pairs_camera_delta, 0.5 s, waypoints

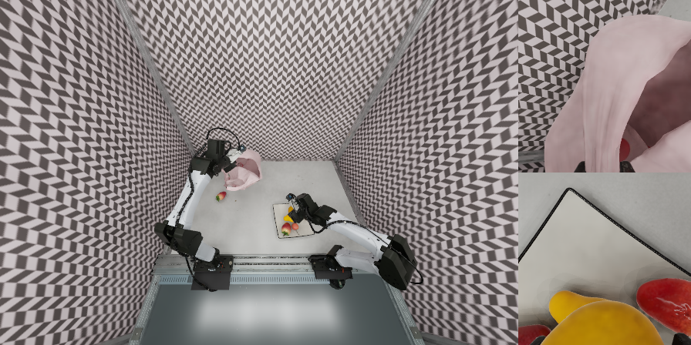R 198 221 834, -25 16 95, 76 -57 30, 69. L -140 -74 751, 20 -24 95, 57 82 9, 17. Camera 900, 0 -63 -78

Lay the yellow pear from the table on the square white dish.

R: position x=+60 y=+56 z=-28 rotation rx=+2.4 ry=+1.2 rz=+2.5 grip=-41 | L: position x=+64 y=+21 z=+82 rotation rx=-3.6 ry=-0.5 rz=-2.0 grip=-17
